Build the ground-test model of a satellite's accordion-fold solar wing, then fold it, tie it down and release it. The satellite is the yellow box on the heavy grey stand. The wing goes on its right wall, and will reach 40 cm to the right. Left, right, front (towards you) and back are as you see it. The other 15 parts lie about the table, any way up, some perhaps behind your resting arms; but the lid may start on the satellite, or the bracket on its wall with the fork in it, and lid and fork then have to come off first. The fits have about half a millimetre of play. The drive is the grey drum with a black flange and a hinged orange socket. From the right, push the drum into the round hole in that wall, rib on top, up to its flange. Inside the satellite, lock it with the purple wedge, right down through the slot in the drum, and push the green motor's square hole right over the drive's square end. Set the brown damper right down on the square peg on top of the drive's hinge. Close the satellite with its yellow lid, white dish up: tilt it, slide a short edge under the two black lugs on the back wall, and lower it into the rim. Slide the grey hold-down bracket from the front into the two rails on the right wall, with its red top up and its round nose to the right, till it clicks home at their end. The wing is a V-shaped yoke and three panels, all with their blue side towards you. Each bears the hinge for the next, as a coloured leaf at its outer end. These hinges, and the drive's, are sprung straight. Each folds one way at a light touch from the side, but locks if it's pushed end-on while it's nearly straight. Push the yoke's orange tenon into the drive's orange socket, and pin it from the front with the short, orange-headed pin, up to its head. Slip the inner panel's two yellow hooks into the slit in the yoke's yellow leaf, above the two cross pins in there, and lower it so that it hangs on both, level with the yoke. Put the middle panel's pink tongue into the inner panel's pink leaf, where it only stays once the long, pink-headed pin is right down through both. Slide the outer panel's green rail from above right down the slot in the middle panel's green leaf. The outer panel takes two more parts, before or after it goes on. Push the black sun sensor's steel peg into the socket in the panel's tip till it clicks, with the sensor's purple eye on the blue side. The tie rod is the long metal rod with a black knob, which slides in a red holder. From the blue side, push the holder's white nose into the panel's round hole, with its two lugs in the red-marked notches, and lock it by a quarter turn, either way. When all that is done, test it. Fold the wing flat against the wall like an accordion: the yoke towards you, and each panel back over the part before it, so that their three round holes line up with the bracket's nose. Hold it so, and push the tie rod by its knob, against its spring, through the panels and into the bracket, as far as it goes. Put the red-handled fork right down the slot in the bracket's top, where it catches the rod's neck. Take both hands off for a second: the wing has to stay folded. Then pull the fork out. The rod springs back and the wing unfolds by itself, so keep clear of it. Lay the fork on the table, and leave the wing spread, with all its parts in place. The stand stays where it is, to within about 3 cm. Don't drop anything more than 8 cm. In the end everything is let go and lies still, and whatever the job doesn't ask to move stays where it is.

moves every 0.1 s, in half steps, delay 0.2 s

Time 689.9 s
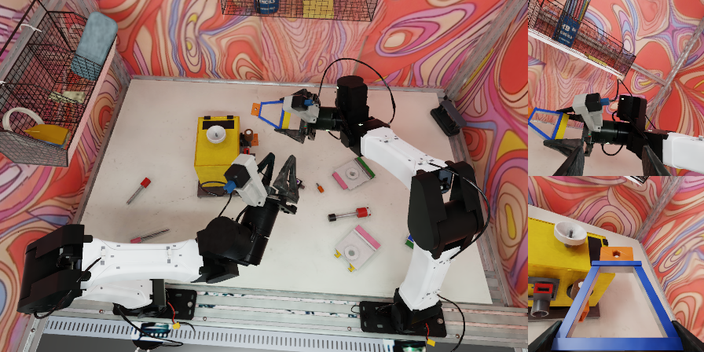C562 R510660382408525531518456588077 L510626329535477591578454458046

R527532537563504488490
R531546535563504488490
R531554532563506488490
R532560526563506488490
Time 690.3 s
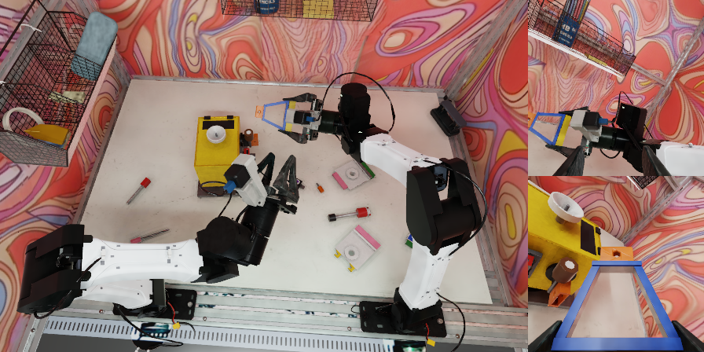C562 R513663384409520536514433573077 L510626329535477591578454458046

R532558523563506488490
R533550518566506489490
R535546514568506487490
R536542508568506487490
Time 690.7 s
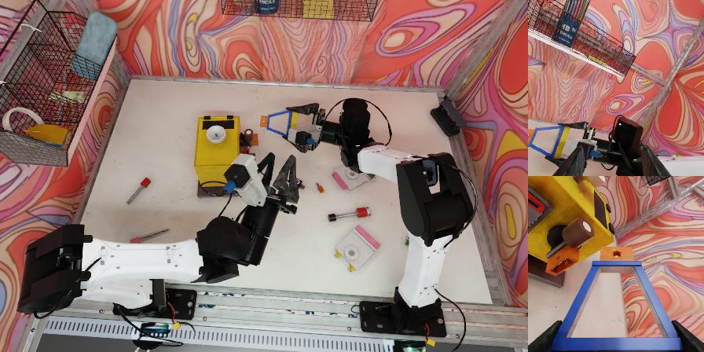C562 R516674386410516540509416554077 L510626329535477591578454458046

R535540504567508486490
R533534501562508487490
R530530497558508487490
R519522496550508490490
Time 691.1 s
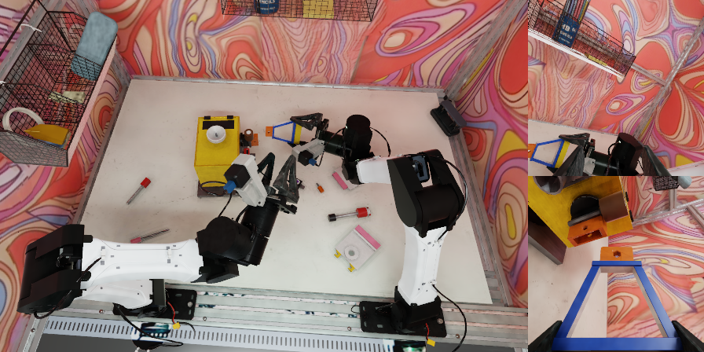C562 R519682385411510544504404529077 L510626329535477591578454458046

R511520494544506492490
R499514498532506493490
R493510500522506496490
R491508504516506498490
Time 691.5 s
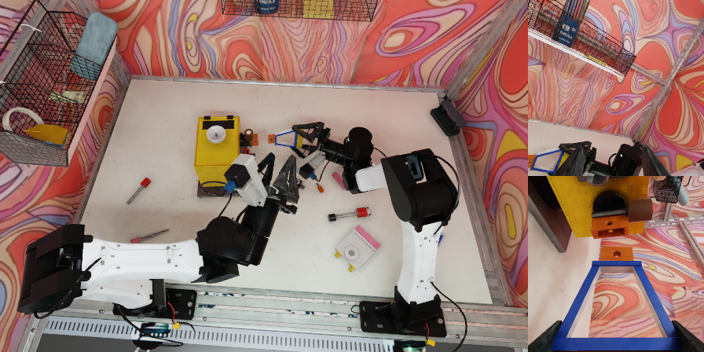C562 R521685382411505546499400508077 L510626329535477591578454458046

R490510503512506499490
R490516503506506498490
R491514504504506499490
R489514506503506500490
